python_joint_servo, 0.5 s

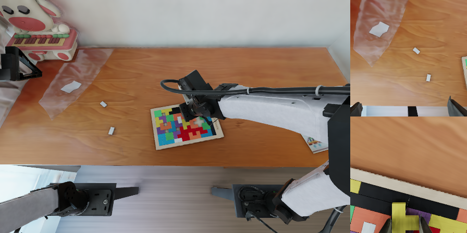R joints 40 108 63 -21 6 13, 327 -50 26, 38 20 -90, 44 -90 -1, 29. L joints 13 78 98 -85 6 11, 274 359 304, 43 0 -90, 3 -100 1, 92. Camera 53 -1 558, 42 1 -91, 1 -100 0
right.servo_j([0.706, 1.881, 1.098, -0.361, 0.103, 0.231])
right.gripper.move(0.029)
left.servo_j([0.235, 1.369, 1.719, -1.491, 0.110, 0.192])
left.gripper.move(0.092)

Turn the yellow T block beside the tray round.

right.servo_j([0.704, 1.879, 1.109, -0.373, 0.099, 0.222])
right.gripper.move(0.041)
